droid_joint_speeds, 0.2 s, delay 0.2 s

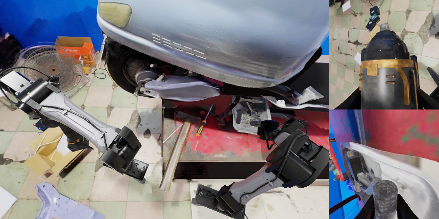R joints -28 113 58 5 -26 61, 439 -372 28, 71 13 -69, -68 -11 -72, 32. L joints 81 66 83 -73 3 54, 48 490 294, 13 53 -84, 47 -78 -42, 65. Camera -83 -2 812, 48 17 -86, 34 -94 0

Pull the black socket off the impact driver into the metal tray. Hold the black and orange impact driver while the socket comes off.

[0.00, 0.00, 0.00, 0.00, 0.00, 0.00, 1.00, 0.19, 0.25, 0.13, -0.09, -0.08, -0.14, 0.74]
